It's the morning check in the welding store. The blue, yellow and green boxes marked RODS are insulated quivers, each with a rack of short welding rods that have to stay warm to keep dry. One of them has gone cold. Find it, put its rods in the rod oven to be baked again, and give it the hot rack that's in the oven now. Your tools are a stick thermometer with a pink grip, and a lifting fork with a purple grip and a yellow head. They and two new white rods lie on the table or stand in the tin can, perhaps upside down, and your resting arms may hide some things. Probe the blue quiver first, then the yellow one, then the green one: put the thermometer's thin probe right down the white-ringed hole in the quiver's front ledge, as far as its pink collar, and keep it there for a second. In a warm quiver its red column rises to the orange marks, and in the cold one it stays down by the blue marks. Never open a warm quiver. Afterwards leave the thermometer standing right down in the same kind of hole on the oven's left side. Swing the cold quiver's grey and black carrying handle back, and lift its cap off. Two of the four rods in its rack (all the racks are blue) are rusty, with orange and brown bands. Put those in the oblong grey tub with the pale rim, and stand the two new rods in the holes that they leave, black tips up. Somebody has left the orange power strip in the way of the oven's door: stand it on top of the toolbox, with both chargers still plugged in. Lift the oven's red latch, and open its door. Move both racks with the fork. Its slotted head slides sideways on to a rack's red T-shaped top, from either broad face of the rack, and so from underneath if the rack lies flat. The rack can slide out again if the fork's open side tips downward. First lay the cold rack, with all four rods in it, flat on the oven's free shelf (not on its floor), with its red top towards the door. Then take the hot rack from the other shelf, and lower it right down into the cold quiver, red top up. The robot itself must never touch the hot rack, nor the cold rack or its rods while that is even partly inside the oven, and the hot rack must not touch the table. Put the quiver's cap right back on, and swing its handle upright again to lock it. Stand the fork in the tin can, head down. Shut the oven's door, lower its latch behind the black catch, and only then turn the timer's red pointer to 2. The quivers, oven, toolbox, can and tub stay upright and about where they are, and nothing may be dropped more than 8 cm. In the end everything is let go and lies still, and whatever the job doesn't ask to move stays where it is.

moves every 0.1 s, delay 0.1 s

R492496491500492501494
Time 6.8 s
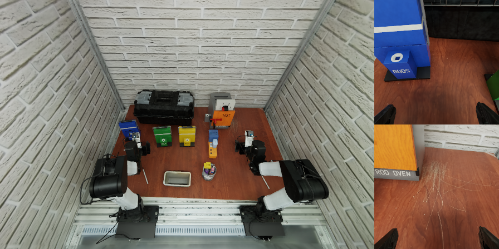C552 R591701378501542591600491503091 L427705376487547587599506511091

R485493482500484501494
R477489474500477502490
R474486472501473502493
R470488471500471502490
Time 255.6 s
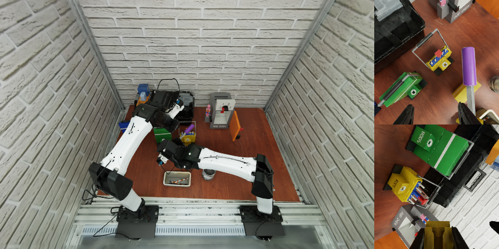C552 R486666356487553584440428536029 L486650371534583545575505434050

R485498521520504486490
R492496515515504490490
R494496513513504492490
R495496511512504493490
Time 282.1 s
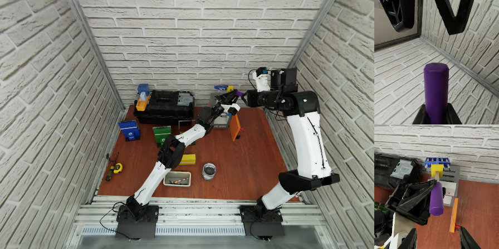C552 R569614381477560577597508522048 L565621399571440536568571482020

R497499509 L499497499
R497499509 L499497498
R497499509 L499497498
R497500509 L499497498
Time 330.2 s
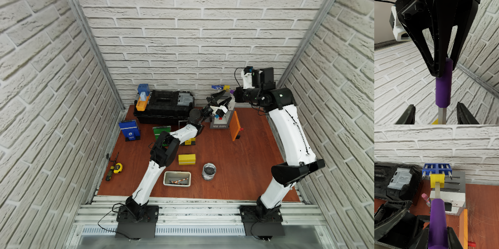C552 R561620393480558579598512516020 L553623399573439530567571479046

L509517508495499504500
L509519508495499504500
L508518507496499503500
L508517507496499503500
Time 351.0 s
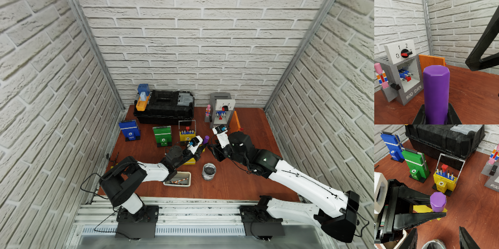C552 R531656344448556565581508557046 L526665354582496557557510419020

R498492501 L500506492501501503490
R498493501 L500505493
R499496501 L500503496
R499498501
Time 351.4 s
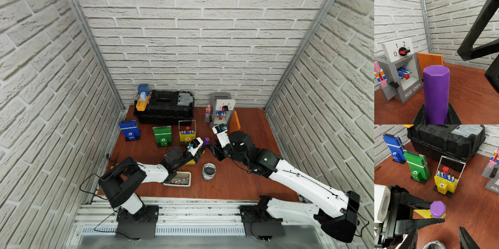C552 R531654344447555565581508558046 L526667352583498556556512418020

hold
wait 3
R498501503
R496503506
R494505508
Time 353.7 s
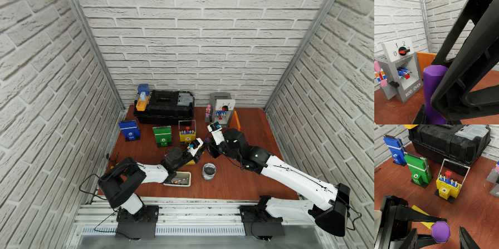C552 R526657349446553565580508560046 L526667352583498556556512418020

R495509506
R497508505
R498506502
R499504501
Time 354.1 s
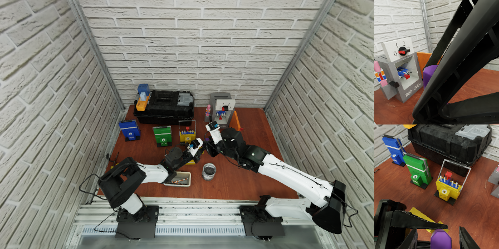C552 R524658351446553565580508560046 L526667352583498556556512418020

R500504500
R500505499
R500505499499500499460
R500505499499500499460
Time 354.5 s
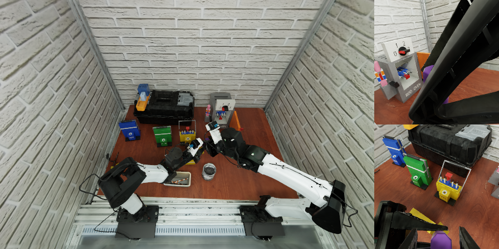C552 R524658351446553565580509560036 L526667352583498556556512418020

R500504499499500499474
R499503498499499500482
R499503498499499500482
R499503498499499500482
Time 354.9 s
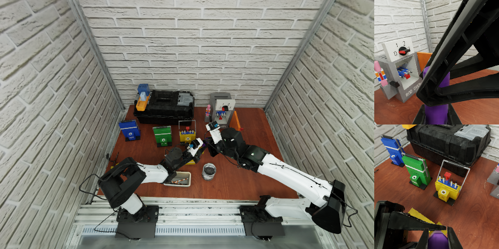C552 R525659351446553565580508559020 L526667352582498557556512418020

R499502498
R500502499
R500502499
R500502499
R499502498
R499502498
R500502498
R500502499
R500502499
R500502499
R500502499
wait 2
L500498500500500499528
L500498500500500499528
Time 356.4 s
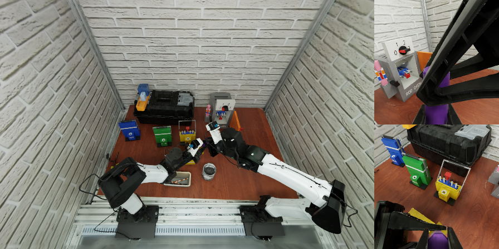C552 R525659351446553565580509560020 L526667352582499557556513418022

L500498500500500500523
R501493503502502500490
R501488505504503502490
R502488506504503502490
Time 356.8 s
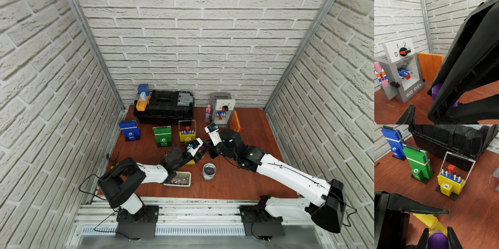C552 R524662350445557561579510561020 L526666352582498557557513419046

R501488506504503502490 L500502501
R501488505503502502490 L500503501
R500488504503502502490 L490504494
R499488503503501503490 L480505487
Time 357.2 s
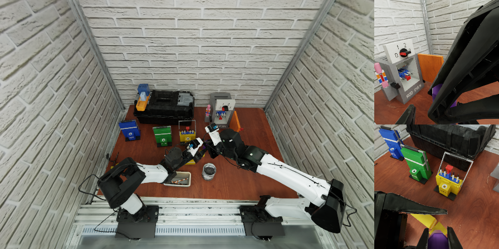C552 R525662350447557563580509560020 L526666352582497557557513419046

R498490502502501502490 L472507480
R499494501 L468512478
R499495500 L478514486497501502500
L488515492497501503500
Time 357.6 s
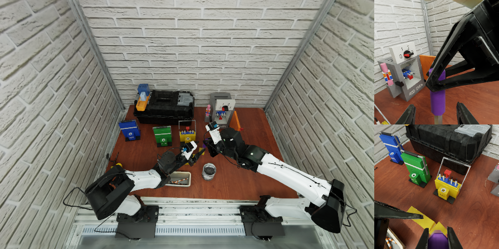C552 R525659352447555565580508559020 L517663346582494557557513419046

R507500486500497498490 L497515497496501503500
R515501472499495496490 L498517498496501503500
R516503470499494495490 L497516498496501503500
R515512466497493491490 L497515498497501503500
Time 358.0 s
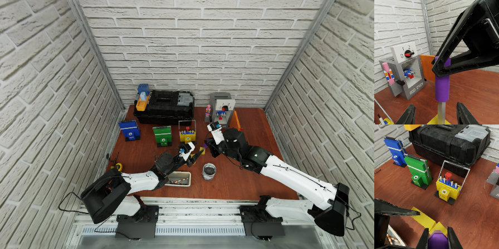C552 R526655348444551565579508561020 L517664345582495556557513419046

R511523467494492488490 L498513499497500502500
R509530467493492486490 L499509500
R510528471494493487490 L500505500
R510528477495495488490 L500504500
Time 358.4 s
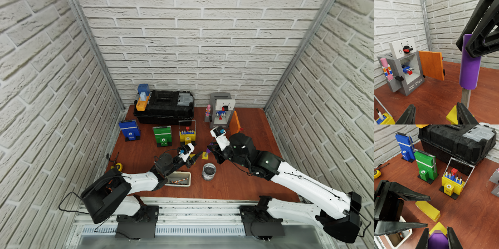C552 R528653340442553561575506566020 L516666345583497556556512418046

R509529482495496489490 L500503500
R508530485495497489490 L500502501
R507530486496497490490
R507527487496497491490
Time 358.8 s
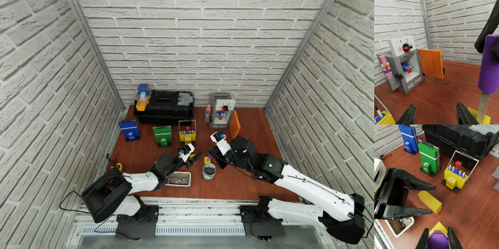C552 R530656335442557558572503569020 L516668345583499556556512418046

R507526487496497492490 L500498500
R506525488497498492490 L500498500
R505524489497498492490 L500498500
R505523492497498493490 L500498500
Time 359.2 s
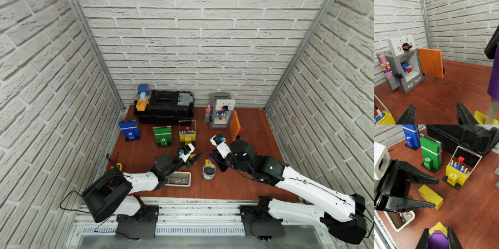C552 R530657332442558557571502570020 L516668345583499556556512418046

R506520495497499493490 L500498500
R506520495497499494490 L500498500
R506519496497499494490 L500498500
R506519496497499494490
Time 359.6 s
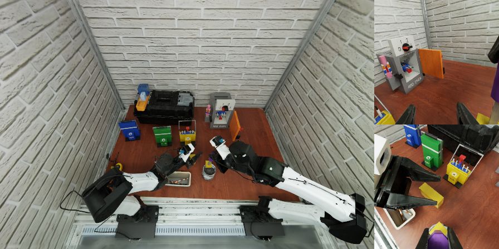C552 R530659332443559557571501571020 L516667345583499556556512418046

R504516496497499495490
R503510498498500496490
R501505499
R500503500
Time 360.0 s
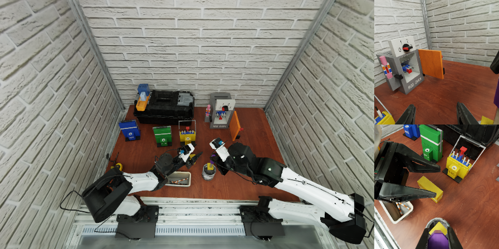C552 R532662331445563555570500571020 L516667345583498556556512418046

hold
hold
hold
hold
hold
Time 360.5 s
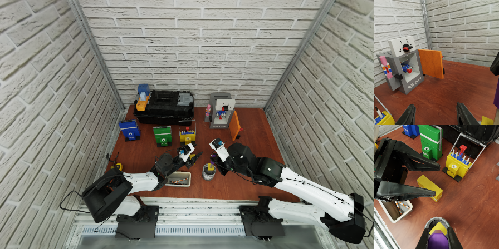C552 R532663331446564555571499571020 L516667345583498556556512418046

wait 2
R499506500
R499513501
R499512501
R498504502
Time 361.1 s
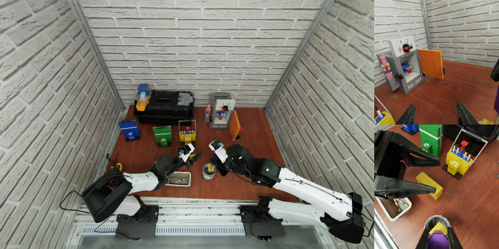C552 R532667330447566554570498571020 L516667345583498556556512418046

R497494503502500503490
R497493503502500503490
R497494502502500503490
R497494502501500503490
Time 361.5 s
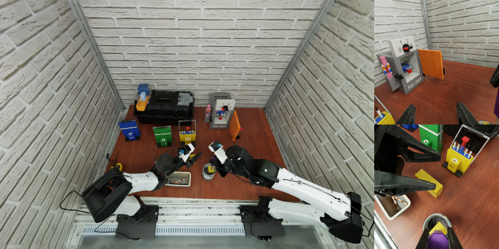C552 R532668330447566554570498571020 L516667345583498556556512418046

R498495502
R499496501
R499510501
R499523500
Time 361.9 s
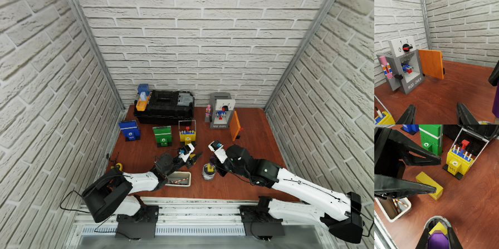C552 R531667331446564555570499571020 L516667345583498556556512418046

R500535500
R500537500
R498531501
R496527502502500503490
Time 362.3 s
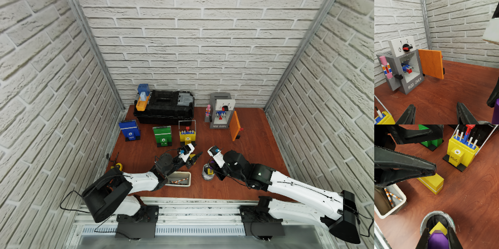C552 R532679330448567553570498571020 L516667345583498556556512418046

R495521503502500503490
R495517503502500503490
R496509503502500503490
R497503503
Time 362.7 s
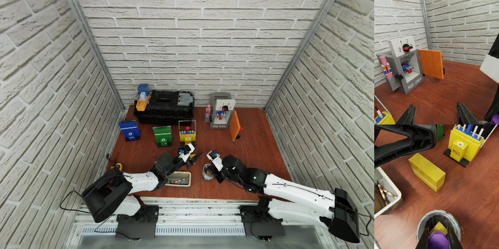C552 R532687330447565554570498571020 L516667345583498556556512418046

R497500502501500502520
R498500501500500501520
R499502500499499500518
R501504499
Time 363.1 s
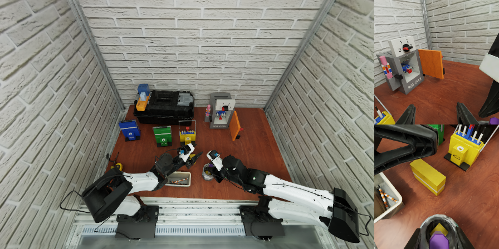C552 R531687331445562556570499571038 L516667345583498556556512418046

R501505499
R502504499
R507492494
R513480489
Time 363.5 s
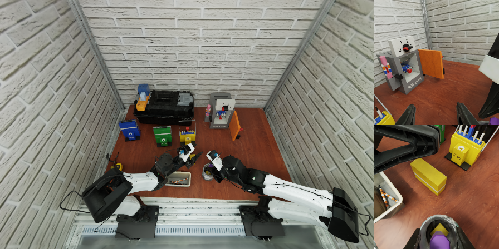C552 R531687330445563555570499571038 L516667345583498556556512418046

R517468484
R517459483
R513471487
R509489491498501497500
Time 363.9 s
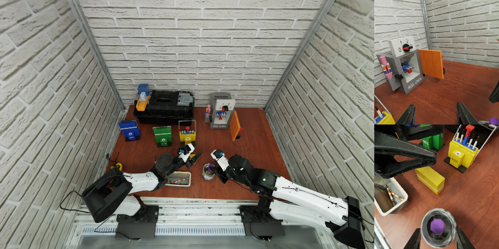C552 R535676327442560555569500572038 L516667345583498556556512418046

R507502495497502496500
R505502496498502497500
R503498498
R502496499
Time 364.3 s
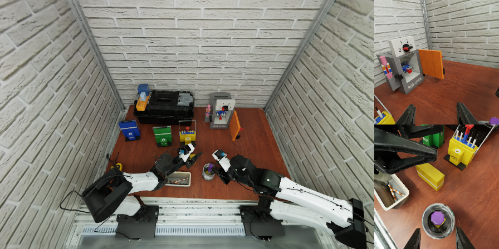C552 R536677326445564554570499572038 L516667345583498556556512418046

R501495500
R500494500
R499495500
R500497500
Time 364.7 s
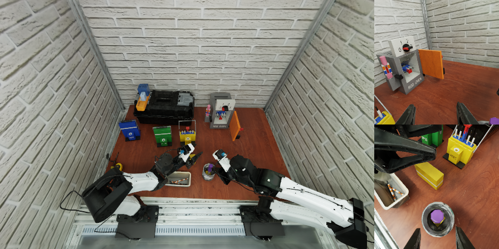C552 R537677325446564554570499571038 L516667345583498556556512418046

hold
hold
hold
hold
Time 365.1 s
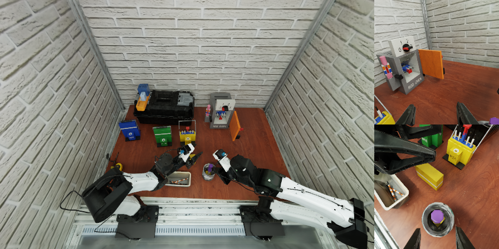C552 R537676325446564555571499571038 L516667345583498556556512418046

hold
L495508501497504507500
L489516503494507513500
L485522503492511518500
L487524499491514521500
L489529495489517523506
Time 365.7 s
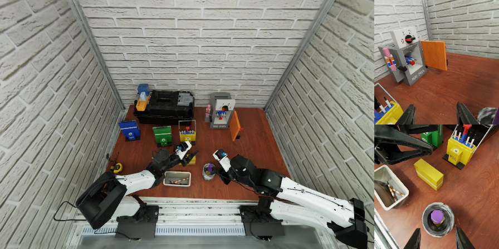C552 R537676325446564555571499571038 L511670349583509555553513417046

L488534492488518524506
L487536490487518524505
L486536488487518523500
L485535488486518523500
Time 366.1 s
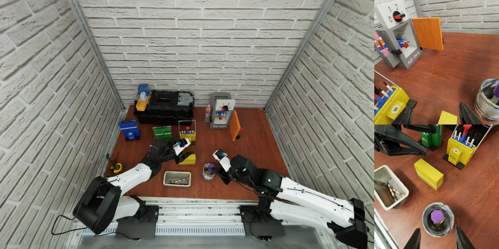C552 R537676325446564555571499571038 L506676351584531544541516410053

L484537488485518523500
L483539487485518523500
L482538485485518523500
L481536484485517522506
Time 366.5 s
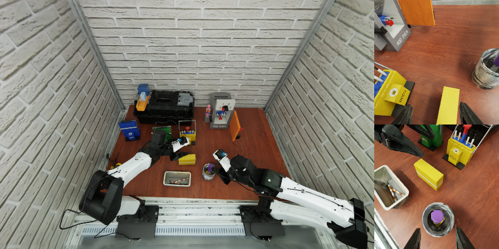C552 R537676325446564555571499571038 L500684353579553530527513405053

L482531484486516520506
L485524483488513515500
L491522484490511512500
L495520485492508509500
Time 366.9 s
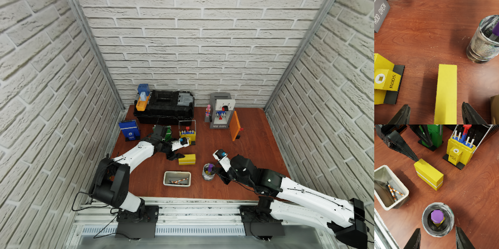C552 R537676325446564555571499571038 L496692353571569515513507401058

L498518489493506507500
L500515491494505506500
L501512493495504505500
L502510494496504505500
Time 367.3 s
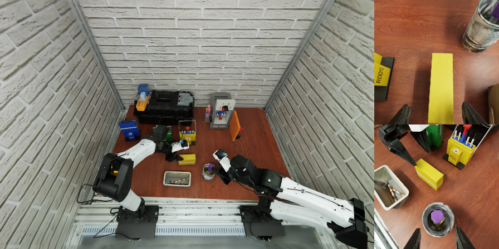C552 R537676325446564555571499571038 L495697352567574509509503400058

L503510493495505504500
L503509493495504504500
L502507493496503503500
L501504492496503502500
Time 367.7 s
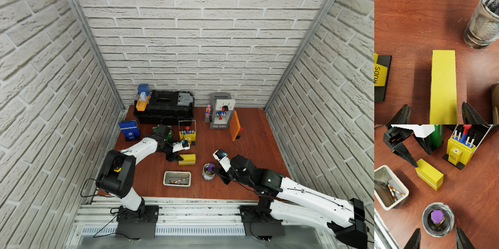C552 R537676325446564555571499571038 L495699353565576507507503400058

L501503491496503501500
L502502491496503501500
L502502492496502501500
L502502492496502501500
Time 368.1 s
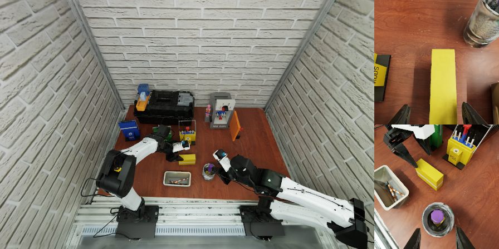C552 R537676325446564555571499571038 L495699352564576506507503400058

L502502493497502501500
L501501495
L501501497
L500500499
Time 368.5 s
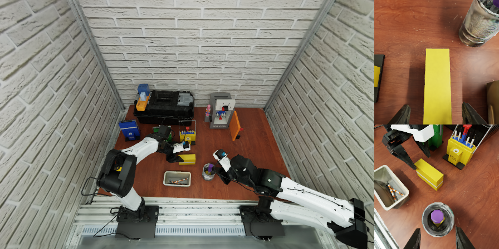C552 R537676325446564555571499571038 L495700351564577503505500400058

hold
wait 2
L505504500
L510510500
L509509501
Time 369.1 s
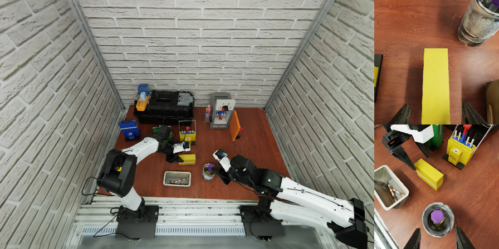C552 R537676325446564555571499571038 L496701350563577502504500400058

L505507502
L500504502
L499504501
L499504500
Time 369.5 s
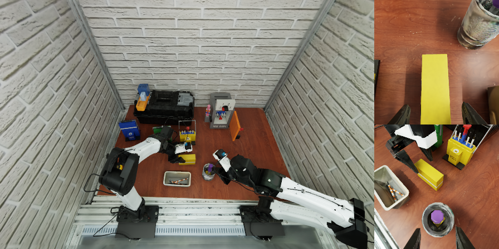C552 R537676325446564555571499571038 L498702351564577502503500400058

L498504499
L498503499
L499502500
L505507501
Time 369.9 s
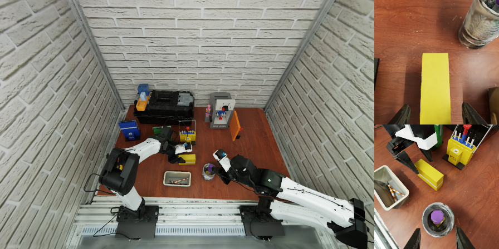C552 R537676325446564555571499571038 L498703350564577503504500400058

L511513501
L516519501
L517522501
L512514503
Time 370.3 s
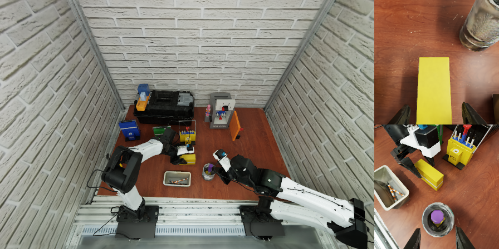C552 R537676325446564555571499571039 L501707350563577502504499400058

L506506504
L503500505502500499460
L501500503501500499460
L501500501500500500460
